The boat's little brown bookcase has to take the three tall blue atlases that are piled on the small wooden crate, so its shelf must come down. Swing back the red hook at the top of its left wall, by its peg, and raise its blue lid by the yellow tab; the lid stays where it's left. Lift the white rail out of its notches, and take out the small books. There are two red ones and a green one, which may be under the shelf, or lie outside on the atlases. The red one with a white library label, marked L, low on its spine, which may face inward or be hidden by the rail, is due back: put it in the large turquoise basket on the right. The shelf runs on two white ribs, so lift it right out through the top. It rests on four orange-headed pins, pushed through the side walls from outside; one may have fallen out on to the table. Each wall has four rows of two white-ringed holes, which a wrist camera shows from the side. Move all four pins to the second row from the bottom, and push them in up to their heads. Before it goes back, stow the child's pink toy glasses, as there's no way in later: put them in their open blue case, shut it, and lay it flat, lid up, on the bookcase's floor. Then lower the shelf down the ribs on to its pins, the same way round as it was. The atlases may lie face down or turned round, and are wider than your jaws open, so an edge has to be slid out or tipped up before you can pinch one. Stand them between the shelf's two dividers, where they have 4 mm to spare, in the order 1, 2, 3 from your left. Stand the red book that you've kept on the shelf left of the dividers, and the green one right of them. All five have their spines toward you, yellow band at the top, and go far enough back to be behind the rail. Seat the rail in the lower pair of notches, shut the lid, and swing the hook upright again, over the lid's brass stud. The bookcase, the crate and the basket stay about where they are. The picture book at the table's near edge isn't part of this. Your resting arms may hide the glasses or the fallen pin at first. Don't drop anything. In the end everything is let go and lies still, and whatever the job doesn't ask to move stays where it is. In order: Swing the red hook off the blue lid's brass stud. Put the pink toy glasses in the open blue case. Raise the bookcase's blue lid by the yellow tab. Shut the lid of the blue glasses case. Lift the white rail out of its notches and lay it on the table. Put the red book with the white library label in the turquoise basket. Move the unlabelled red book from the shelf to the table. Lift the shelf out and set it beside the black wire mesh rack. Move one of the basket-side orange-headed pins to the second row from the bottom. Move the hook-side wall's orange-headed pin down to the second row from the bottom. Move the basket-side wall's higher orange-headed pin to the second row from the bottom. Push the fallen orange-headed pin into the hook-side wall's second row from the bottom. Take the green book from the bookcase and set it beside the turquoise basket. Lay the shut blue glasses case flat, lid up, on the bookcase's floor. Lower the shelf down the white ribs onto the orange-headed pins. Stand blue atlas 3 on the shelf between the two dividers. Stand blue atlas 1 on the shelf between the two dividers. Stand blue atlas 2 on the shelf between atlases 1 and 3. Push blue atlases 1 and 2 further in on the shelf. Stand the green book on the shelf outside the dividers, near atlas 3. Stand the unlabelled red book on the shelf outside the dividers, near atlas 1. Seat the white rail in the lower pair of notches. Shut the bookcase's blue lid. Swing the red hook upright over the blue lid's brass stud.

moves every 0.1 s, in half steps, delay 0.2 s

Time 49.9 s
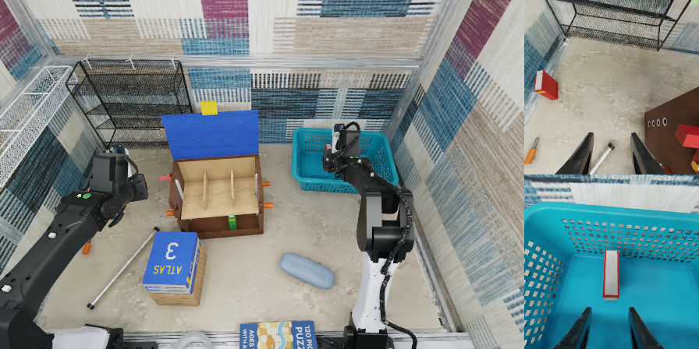C550 R558693431498565576600501502035 L415659377488567573598499517035

L634482466481502505500
L638524476480500501500
L635552484482498499500
L600588494482494499500
L571608503482492501500
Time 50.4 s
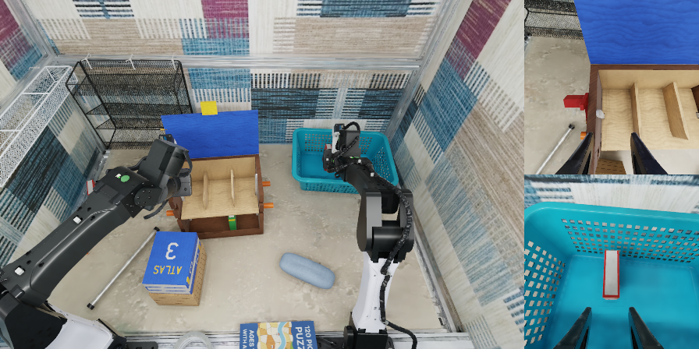C550 R558693431498565576600501502035 L452657374499575566600498504035

L520586511488488502500
L491566520493488505500
L484536513498490502500
L485518508500492502500
L490512500
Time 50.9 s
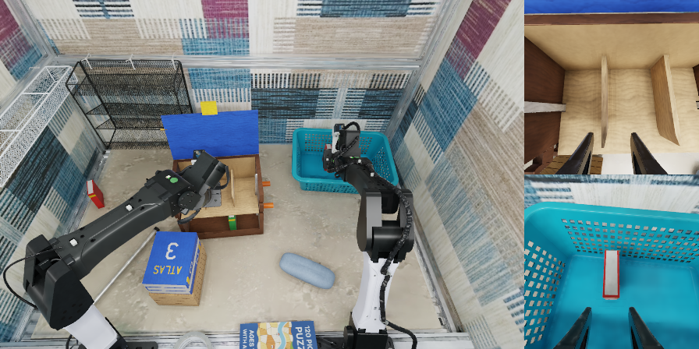C550 R558693431498565576600501502035 L457670376496580560600500507035

L493510495
L491512495
L491512495
L491512495
L493508495
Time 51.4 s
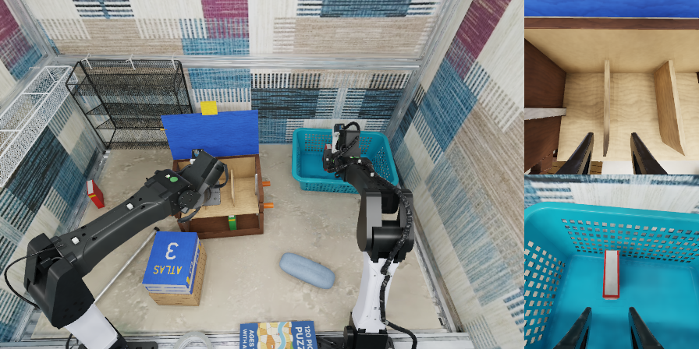C550 R558693431498565576600501502035 L457671376496580560600500508035

L493502497
L496500499
hold
hold
hold
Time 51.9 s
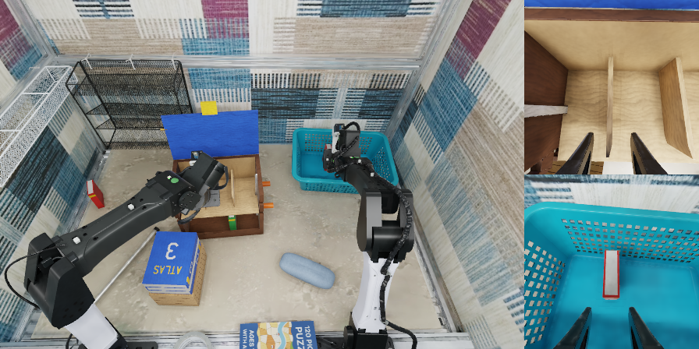C550 R558693431498565576600501502035 L456671376494580560600501509035

hold
hold
R477484485502500510500 L501520518502502500500
R457470473505502519500 L502540540504502497500
R434446444510508537500 L501552544502502498500
R418416418516512550500 L499552545500502500500
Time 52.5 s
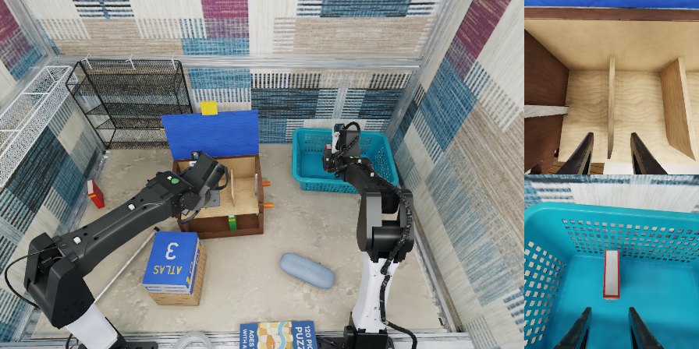C550 R558693431497565576600503501035 L456674377493579560600501510035

R401394401525516567500 L505528530
R396386395531520578500 L511508518501506496500
R399412387529522591505 L512496512503506493464
R400436383526522597505 L510496511501506496464
R402458380521520604500 L510498509501506496486
